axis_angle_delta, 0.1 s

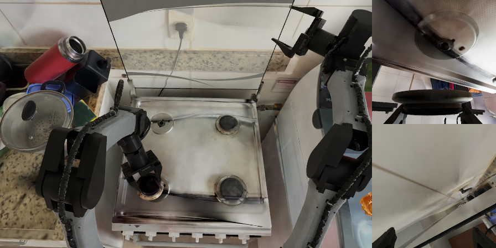R 628 -258 288, 67 74 -6, -45 34 -83, 89. L 244 125 10, -49 -26 -83, 54 -84 -6, 64. Camera 35 -4 779, 48 2 -88, 3 -100 -1

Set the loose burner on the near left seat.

right position: 0.0 0.0 0.0; rotation: 0.16 0.98 0.09 0.1; gripper: 8.9
left position: 0.7 -0.4 -1.2; rotation: -0.12 -0.37 -0.92 5.5; gripper: 5.7
